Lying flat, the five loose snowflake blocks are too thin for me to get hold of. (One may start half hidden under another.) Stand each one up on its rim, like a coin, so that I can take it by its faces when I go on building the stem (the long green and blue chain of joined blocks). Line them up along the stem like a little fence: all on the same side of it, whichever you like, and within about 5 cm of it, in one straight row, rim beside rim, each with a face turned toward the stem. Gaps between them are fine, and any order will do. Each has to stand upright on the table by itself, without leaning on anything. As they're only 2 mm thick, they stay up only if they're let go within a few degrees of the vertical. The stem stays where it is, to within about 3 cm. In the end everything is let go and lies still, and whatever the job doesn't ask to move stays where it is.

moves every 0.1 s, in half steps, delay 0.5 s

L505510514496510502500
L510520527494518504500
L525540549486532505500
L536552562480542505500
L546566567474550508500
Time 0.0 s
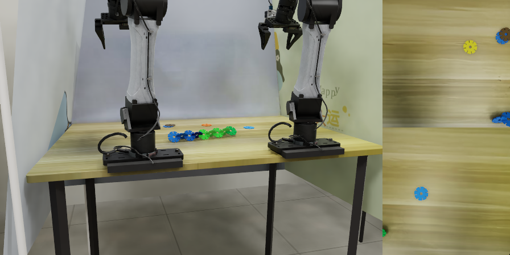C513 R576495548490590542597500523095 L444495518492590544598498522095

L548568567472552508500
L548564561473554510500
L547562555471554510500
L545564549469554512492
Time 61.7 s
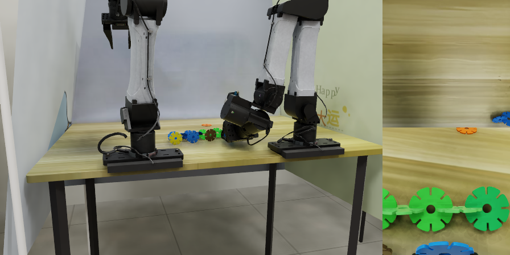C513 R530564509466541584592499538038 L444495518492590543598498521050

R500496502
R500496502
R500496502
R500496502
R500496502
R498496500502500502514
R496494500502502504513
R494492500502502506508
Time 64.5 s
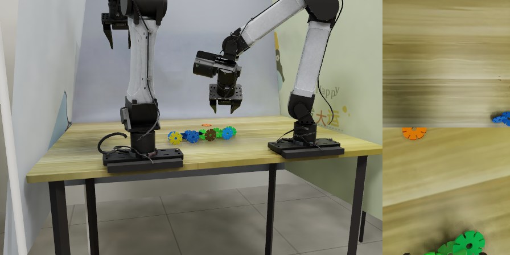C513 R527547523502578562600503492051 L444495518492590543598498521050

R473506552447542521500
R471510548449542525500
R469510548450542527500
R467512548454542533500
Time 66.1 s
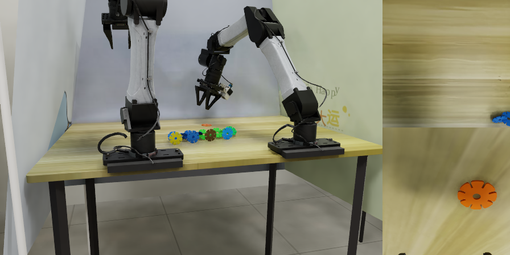C513 R513552571467594498551516415057 L444495518492590543598498521050

R495506486492500498500
R495508486492500498500
R495508488492500500500
R495506488492500500500
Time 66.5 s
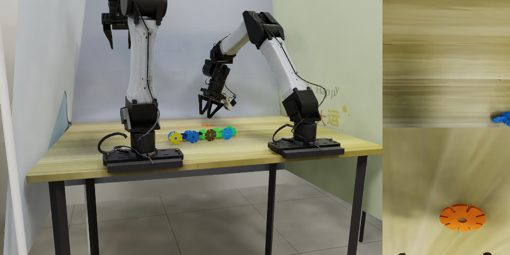C513 R514559569464593492546510412057 L444495518492590543598498521050

R495506488492500500500
R495508488492500500500
R495508488492500500500
R495506488492500500500
R495506488492500500500
R495506488492500500500
R495506488492500500500
R495508488492500500500
R495508488492500498500
R495508490494500498500
R499522484486502497500
R505536478480506495500
R507548476478504495500
R505550478480504493500
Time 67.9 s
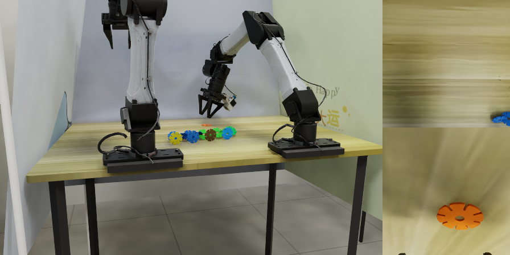C513 R514559569464593490546509412057 L444495518492590543598498521050

R503542482484502495500
R503534486486502495500
R503528486488502497500
R505526486490502497500
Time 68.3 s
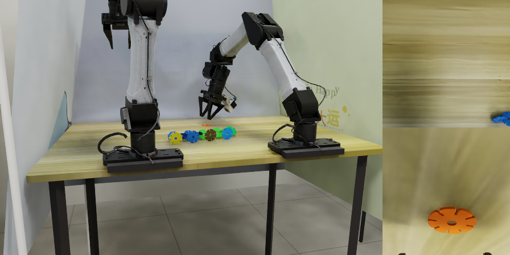C513 R515561567465593486545504411057 L444495518492590543598498521050

R507530486490502495500
R509536483488502493500
R509536483488502493500
R509536483488502493500
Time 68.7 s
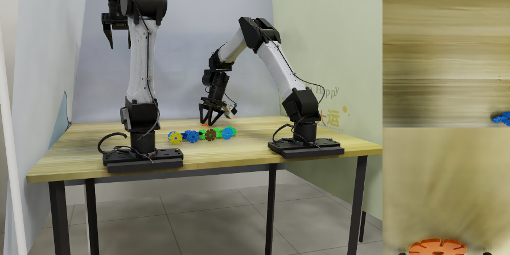C513 R515567565467593481545498411057 L444495518492590543598498521050

R507530486490502495495
R505526488490502495495
R505522488492500494490
R505518486492500494490
R507516486492500494490
R507514486492500494490
R507508488496500494490
R505500490498498496490
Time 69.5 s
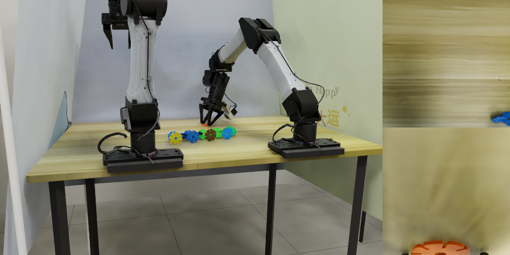C513 R515567566466592481544498410051 L444495518492590543598498521050

R505500490498498496495
R508500492498500496495
R505500490498500496495
R505500490498498496505
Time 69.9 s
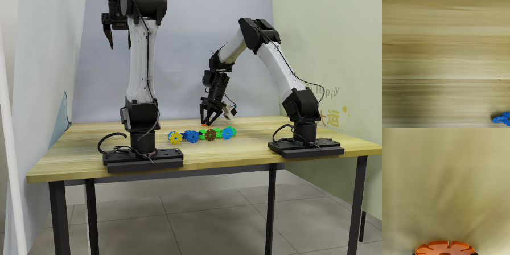C513 R515567566465592481544498410038 L444495518492590543598498521050

R505500490
R508500492
R507500490
R505500490
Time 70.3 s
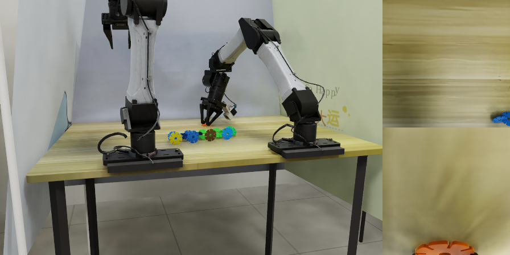C513 R515567566465592481544498410038 L444495518492590543598498521050

R505500490
R505500490
R508500492
R505500490
R505500490
R515484483495496490500
R525466477493494486500
R531442480505484476500
R528418494520474471500
R526418494534464468500
R521420483540458466500
R524428471546454465500
R530440466546456463500
R536452464548456465500
R534456472552458467500
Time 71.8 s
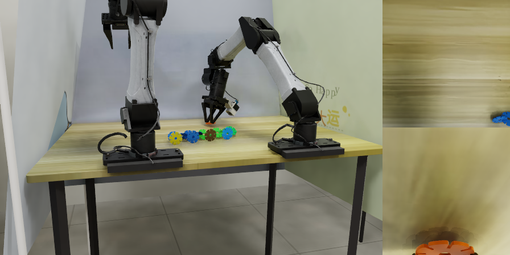C513 R519564564477595479549493413038 L444495518492590543598498521050

R532456470554458469500
R528454472558458471500
R526456470561460474500
R528456470561462476500
